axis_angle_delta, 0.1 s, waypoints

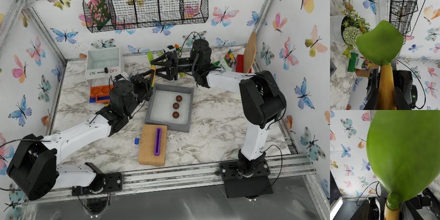R 361 26 291, 1 100 1, -11 1 -99, 49. L 328 41 286, 84 -54 -10, 12 1 99, 23. Camera -170 22 860, 51 -3 -86, -9 -100 -3

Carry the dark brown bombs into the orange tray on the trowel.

right position: -0.3 -4.0 -1.3; rotation: -0.60 0.74 0.32 1.0; gripper: 5.0
left position: -2.4 6.0 -2.0; rotation: 0.94 0.19 -0.30 10.6; gripper: 0.0
